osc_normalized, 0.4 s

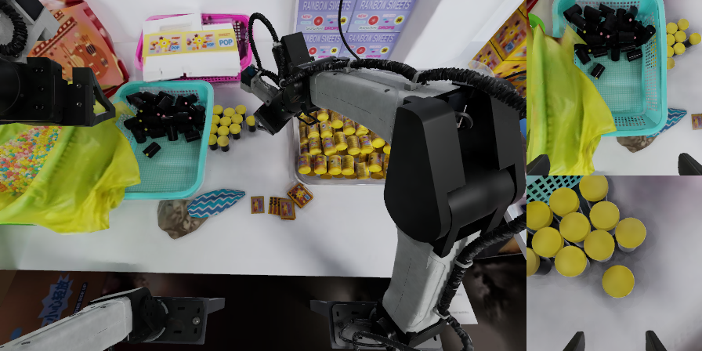R 455 14 77, 32 45 -83, 81 -58 0, 46. L 281 278 305, 47 0 -88, 0 -100 0, 94. Camera 57 0 554, 44 2 -90, 2 -100 -2

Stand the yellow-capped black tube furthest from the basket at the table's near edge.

[-0.005, 0.002, -0.006, 0.000, 0.000, 0.000, 0.02, 0.000, 0.000, 0.000, 0.000, 0.000, 0.000, -1.00]
